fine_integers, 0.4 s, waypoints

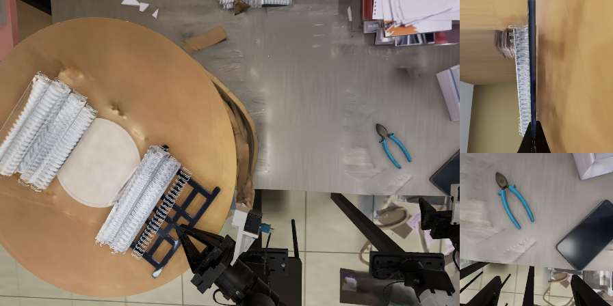R 238 -238 131, 49 4 -87, 10 -100 1, 75. L 258 344 427, 64 76 -11, -6 -9 -99, 3. Camera 451 210 917, -11 10 -99, -1 -99 -10
23801,-23840,13127,-30212,-1494,-7878,7542,25808,34391,42743,-16038,5810,-5340,261

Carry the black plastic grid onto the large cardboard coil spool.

23805,-23741,13132,-30234,-1428,-7863,7686,25839,34631,42039,-17228,6433,-4833,1418
